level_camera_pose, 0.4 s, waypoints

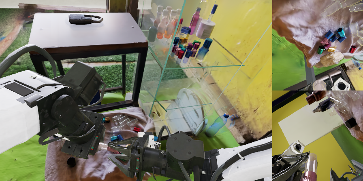R -13 425 185, -93 23 28, 6 86 -51, 33. L -52 417 198, 32 94 15, 24 -23 94, 15. Camera 568, 8 71 70, 99 -12 0
R497606296407523528506586449033 L487604299532594515524477594015

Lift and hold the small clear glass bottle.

R497606296407523528506587451034 L485605299527595514523479595000
